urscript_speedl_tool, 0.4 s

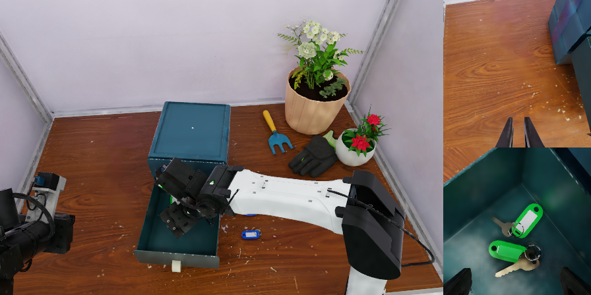R -93 659 357, -36 87 34, 69 0 73, 83. L -326 581 294, 7 71 70, 99 1 -10, 13. Camera 776, 0 76 65, 100 0 0

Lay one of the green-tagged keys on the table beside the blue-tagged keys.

speedl(in_tool([-0.002, -0.008, 0.064, 0.02, 0.00, -0.04]), a=5) # right
rq_move(19) # right
speedl(in_tool([0.000, 0.001, 0.000, 0.00, 0.00, 0.00]), a=5) # left
rq_move(221) # left
